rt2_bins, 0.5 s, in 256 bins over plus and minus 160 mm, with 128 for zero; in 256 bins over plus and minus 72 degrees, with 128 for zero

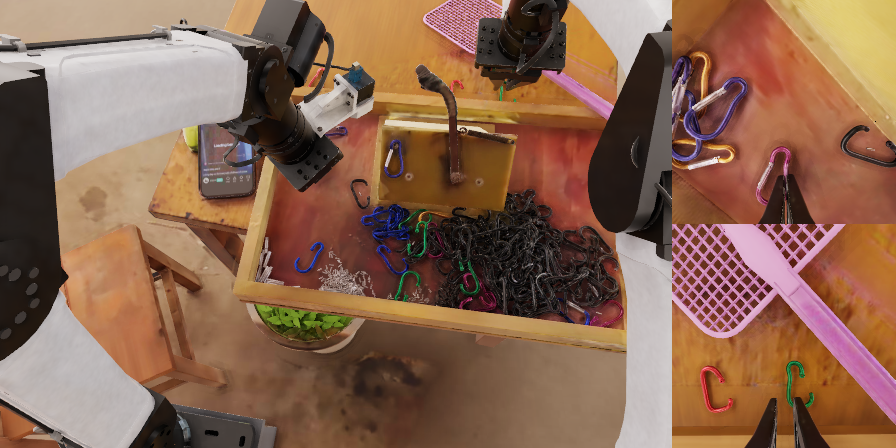R 515 -117 18, 15 0 -99, 0 -100 0, 14. L 351 117 17, 19 -18 -97, -68 -74 0, 3. Camera 53 2 554, 38 13 -92, 16 -98 -8

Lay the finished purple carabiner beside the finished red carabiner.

0 112 78 183 128 119 129 219 211 109 153 130 134 161 255
